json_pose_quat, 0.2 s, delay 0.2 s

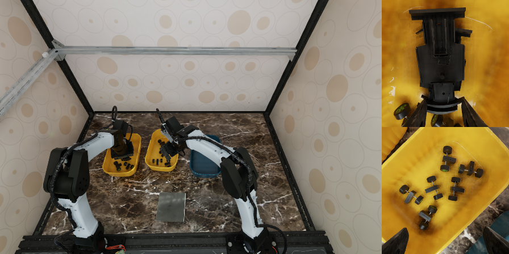R 392 23 103, 34 28 -90, 64 -77 0, 93. L 400 271 38, 25 5 -97, 25 -97 1, 43. Camera -116 -44 866, 65 -2 -76, -2 -100 2
{"right": {"position": [0.392, 0.023, 0.103], "rotation": [0.075, -0.916, -0.332, -0.212], "gripper": 0.093}, "left": {"position": [0.400, 0.271, 0.038], "rotation": [0.010, -0.984, -0.126, -0.127], "gripper": 0.043}}

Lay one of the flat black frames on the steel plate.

{"left": {"position": [0.400, 0.271, 0.048], "gripper": 0.038}}
